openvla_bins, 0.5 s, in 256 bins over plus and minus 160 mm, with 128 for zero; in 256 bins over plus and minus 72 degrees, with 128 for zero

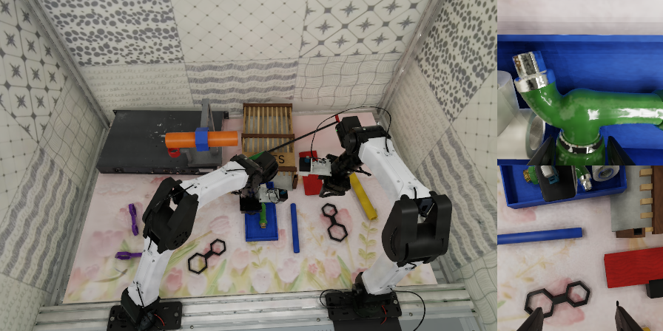R 222 61 896, -32 52 79, 10 -81 57, 61. L 10 137 994, 6 51 86, 4 86 -51, 44. Camera 928, -2 -57 -82

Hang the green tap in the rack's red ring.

128 128 128 128 128 128 172 129 128 127 129 128 129 0
